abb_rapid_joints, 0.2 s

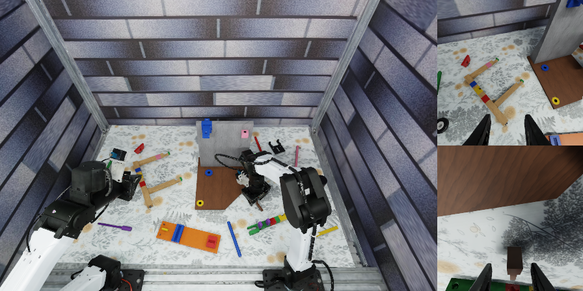R joints 20 108 72 -62 2 -15, 286 -207 26, -13 -8 -99, 58 -81 -1, 44. L joints -17 46 54 -43 0 1, 260 225 261, 78 -25 -57, -30 -95 -1, 38. Camera -122 -53 875, 64 0 -77, 0 -100 0
T_ROB_R: MoveAbsJ [20.1,108.2,72.0,-61.7,2.2,-15.5], vmax, fine, tool0;
T_ROB_R: g_MoveTo 44.5;
T_ROB_L: MoveAbsJ [-16.7,45.9,54.5,-42.8,0.5,0.8], vmax, fine, tool0;
T_ROB_L: g_MoveTo 38.3;

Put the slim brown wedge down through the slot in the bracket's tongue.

T_ROB_R: MoveAbsJ [20.0,108.3,71.0,-59.8,2.4,-15.4], vmax, fine, tool0;
T_ROB_R: g_MoveTo 43.5;
T_ROB_L: g_MoveTo 39.6;
